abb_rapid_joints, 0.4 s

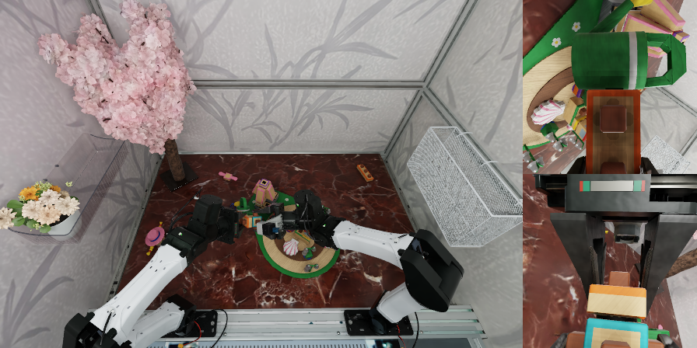R joints 44 90 52 18 -33 -57, 257 78 191, 17 94 -30, 73 8 68, 55. L joints -28 57 45 -25 14 -107, 263 122 188, 56 -56 -60, 71 -4 70, 31. Camera -128 68 882, 64 -1 -77, -1 -100 0
T_ROB_R: MoveAbsJ [44.5,90.4,51.6,17.6,-33.4,-57.2], vmax, fine, tool0;
T_ROB_R: g_MoveTo 55.1;
T_ROB_L: MoveAbsJ [-28.0,57.3,44.6,-25.5,13.7,-107.2], vmax, fine, tool0;
T_ROB_L: g_MoveTo 31.1;

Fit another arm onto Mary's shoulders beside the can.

T_ROB_R: MoveAbsJ [39.9,83.5,48.8,12.5,-36.6,-58.0], vmax, fine, tool0;
T_ROB_R: g_MoveTo 72.0;
T_ROB_L: MoveAbsJ [-27.9,57.2,44.4,-25.3,13.1,-107.1], vmax, fine, tool0;
T_ROB_L: g_MoveTo 0.0;
